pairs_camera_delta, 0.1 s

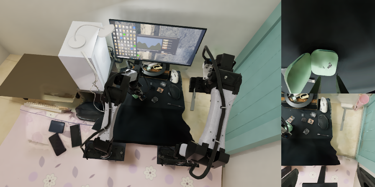R 279 -29 746, 3 4 100, 100 8 -3, 92. L -50 -6 1164, -2 45 89, -72 61 -33, 21. Camera 1062, 1 -48 -88

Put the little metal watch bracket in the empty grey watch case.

R: position x=+0 y=+0 z=+0 rotation rx=+0.1 ry=+0.0 rz=+0.0 | L: position x=+5 y=+0 z=+2 rotation rx=+0.3 ry=+1.0 rz=-0.7 grip=-1
